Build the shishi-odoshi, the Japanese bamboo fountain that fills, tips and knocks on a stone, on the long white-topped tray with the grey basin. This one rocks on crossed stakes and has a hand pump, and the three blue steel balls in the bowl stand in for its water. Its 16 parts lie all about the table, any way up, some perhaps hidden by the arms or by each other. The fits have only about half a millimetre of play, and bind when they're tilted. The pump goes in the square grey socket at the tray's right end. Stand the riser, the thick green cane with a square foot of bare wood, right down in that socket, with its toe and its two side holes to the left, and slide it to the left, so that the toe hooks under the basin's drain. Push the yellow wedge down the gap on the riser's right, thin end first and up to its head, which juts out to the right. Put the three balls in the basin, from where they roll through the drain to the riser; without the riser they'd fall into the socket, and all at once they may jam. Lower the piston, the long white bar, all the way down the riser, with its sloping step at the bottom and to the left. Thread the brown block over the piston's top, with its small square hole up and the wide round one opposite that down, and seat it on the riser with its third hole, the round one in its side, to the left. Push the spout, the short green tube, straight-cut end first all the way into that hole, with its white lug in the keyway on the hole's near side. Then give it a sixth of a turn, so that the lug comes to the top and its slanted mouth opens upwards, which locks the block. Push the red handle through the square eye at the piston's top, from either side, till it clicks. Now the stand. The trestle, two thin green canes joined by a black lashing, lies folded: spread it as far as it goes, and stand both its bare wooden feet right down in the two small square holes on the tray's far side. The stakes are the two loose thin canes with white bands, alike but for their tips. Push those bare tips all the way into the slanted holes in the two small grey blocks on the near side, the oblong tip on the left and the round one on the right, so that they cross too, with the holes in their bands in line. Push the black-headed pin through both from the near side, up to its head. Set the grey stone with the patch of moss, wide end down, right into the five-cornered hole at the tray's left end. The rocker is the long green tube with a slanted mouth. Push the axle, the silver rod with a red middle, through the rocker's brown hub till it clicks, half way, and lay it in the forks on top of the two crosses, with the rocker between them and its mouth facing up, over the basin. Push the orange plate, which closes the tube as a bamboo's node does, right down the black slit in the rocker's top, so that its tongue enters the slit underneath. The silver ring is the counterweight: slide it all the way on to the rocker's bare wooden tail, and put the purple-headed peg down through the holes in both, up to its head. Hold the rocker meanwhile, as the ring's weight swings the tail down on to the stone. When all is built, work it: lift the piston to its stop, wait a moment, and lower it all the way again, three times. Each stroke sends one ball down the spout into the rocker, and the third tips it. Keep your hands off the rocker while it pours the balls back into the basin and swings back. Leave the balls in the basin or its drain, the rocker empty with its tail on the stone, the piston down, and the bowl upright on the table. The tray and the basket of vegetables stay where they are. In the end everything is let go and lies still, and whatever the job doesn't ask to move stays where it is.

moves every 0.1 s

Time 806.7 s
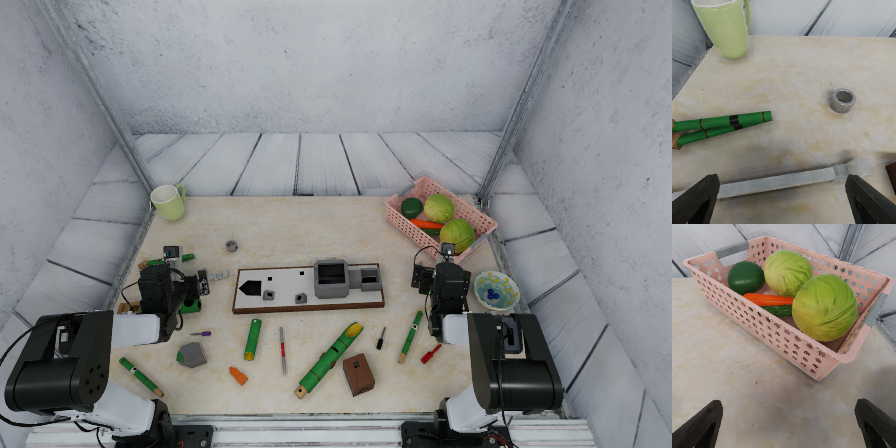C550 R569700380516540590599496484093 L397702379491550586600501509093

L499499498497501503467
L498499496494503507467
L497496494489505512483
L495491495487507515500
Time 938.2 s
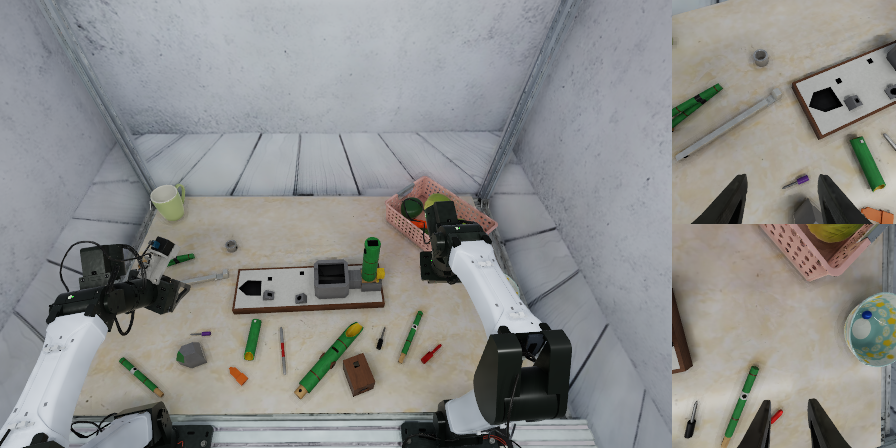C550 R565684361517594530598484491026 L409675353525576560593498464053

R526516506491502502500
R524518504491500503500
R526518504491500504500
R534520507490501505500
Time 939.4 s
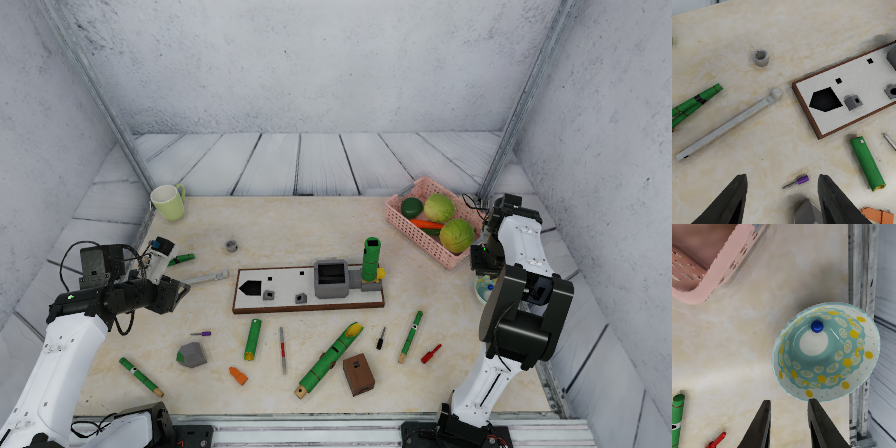C550 R597695368509599511598493484026 L409675353525576560593498464053

R522519501493499508500
R511517497494499507500
R505515498494498507500
R504514498495498507500
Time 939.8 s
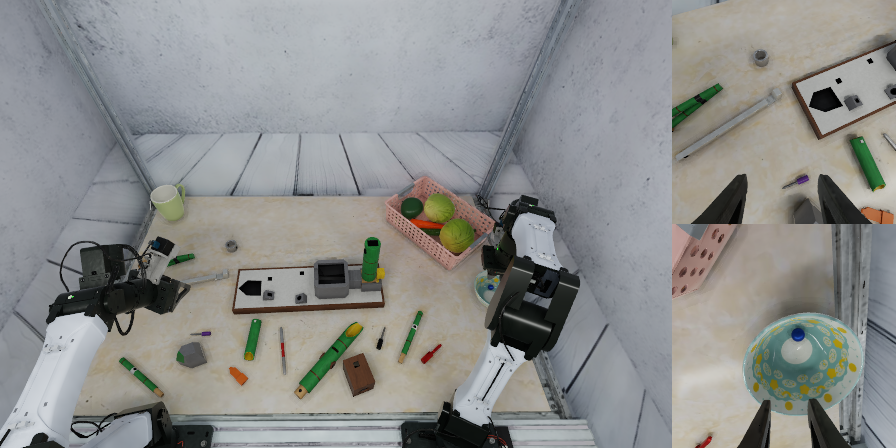C550 R603697368505600508599497484026 L409675353525576560593498464053

R506514499495499506500
R506515497495499506500
R504514497495499506500
R503513498495499506500
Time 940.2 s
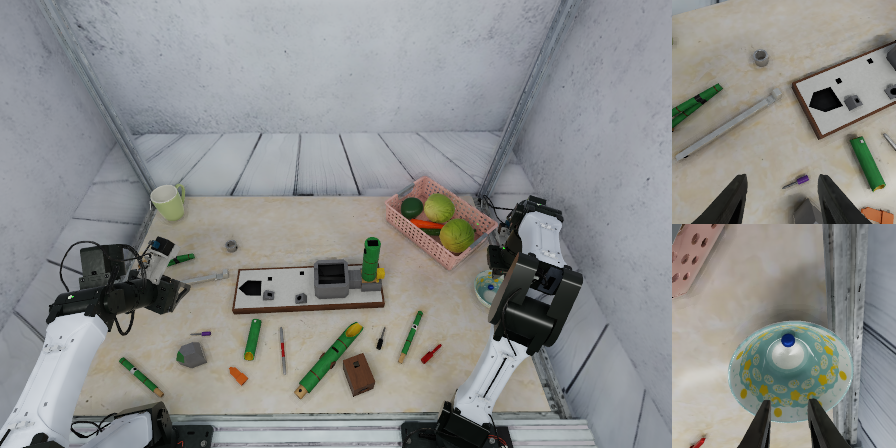C550 R606698369502600507599499484026 L409675353525576560593498464053

R503513498495499506500
R502514497495499505500
R499513496495499505500
R497512496496500505500
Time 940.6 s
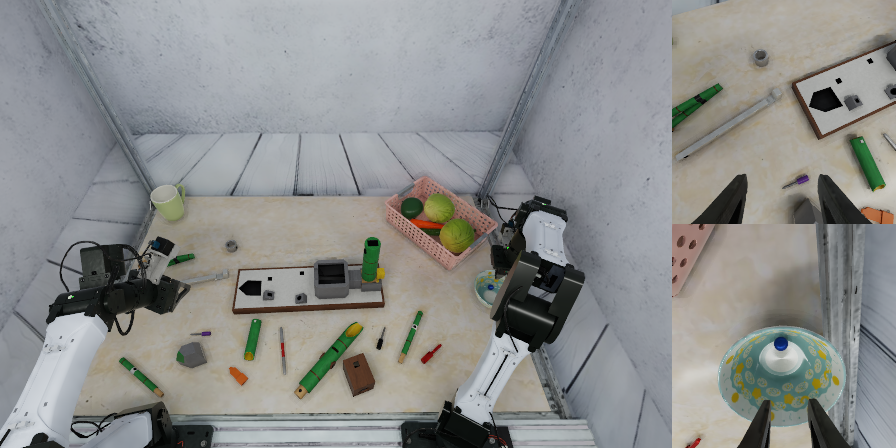C550 R608699369501600506599500484026 L409675353525576560593498464053

R496511497496500504500
R496511497496500504500
R496511496496500504500
R496511496496500504500
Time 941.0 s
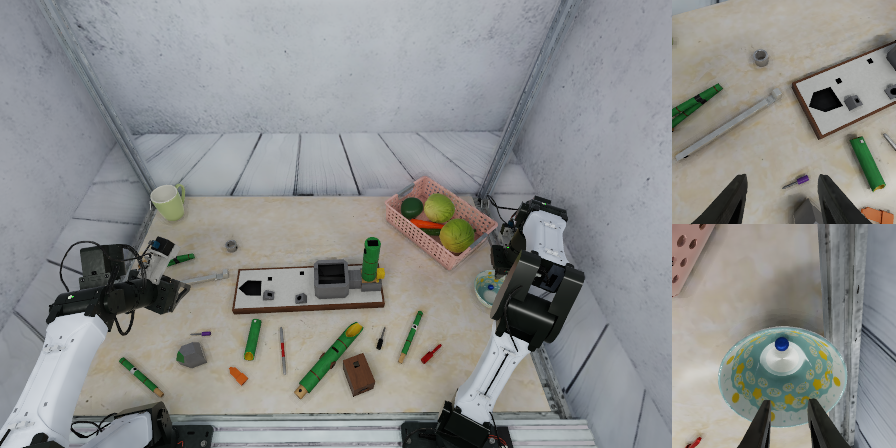C550 R608700369500600505599501484026 L409675353525576560593498464053

R496510496497500503500
R497506497498500502500
R498503498
R498502498
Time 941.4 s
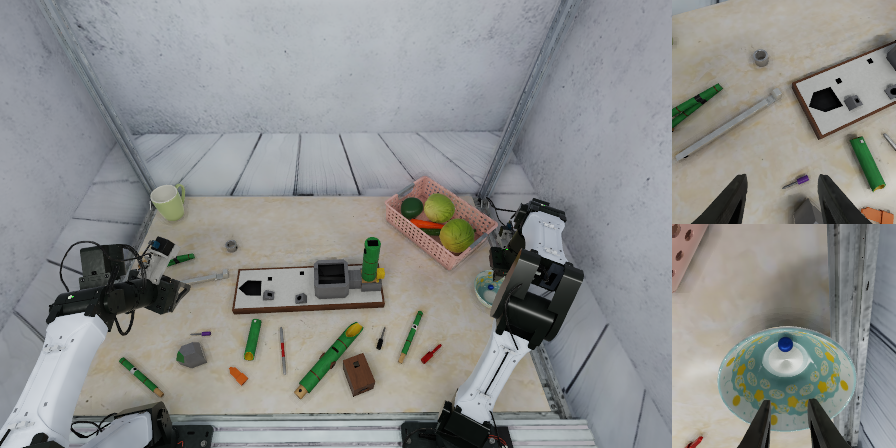C550 R607701369498600503599503484026 L409675353525576560593498464053

R499502498
R499502498
R499502498
R499502498
R499502499
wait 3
R500503501504500499500
